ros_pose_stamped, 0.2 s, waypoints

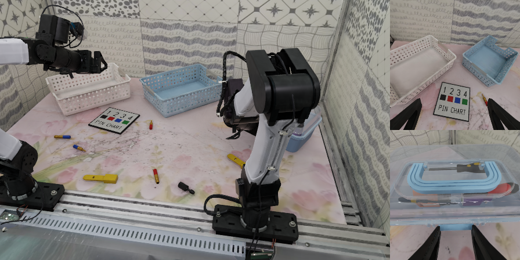R 326 -318 88, 70 -47 -54, -56 -83 0, 46. L 359 236 230, 84 -14 -53, -8 -99 13, 94. Camera -486 -237 638, 80 13 -59, 16 -99 0
right_pose: {position: {x: 0.3261, y: -0.3182, z: 0.0879}, orientation: {x: 0.839, y: -0.259, z: 0.457, w: 0.139}}
right_gripper: {position: 0.0455}
left_pose: {position: {x: 0.3591, y: 0.2360, z: 0.2295}, orientation: {x: 0.875, y: -0.001, z: 0.477, w: 0.078}}
left_gripper: {position: 0.0936}

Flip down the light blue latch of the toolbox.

right_pose: {position: {x: 0.3230, y: -0.3167, z: 0.0820}, orientation: {x: 0.790, y: -0.243, z: 0.536, w: 0.173}}
right_gripper: {position: 0.0323}
left_pose: {position: {x: 0.3591, y: 0.2360, z: 0.2296}, orientation: {x: 0.875, y: -0.001, z: 0.477, w: 0.078}}
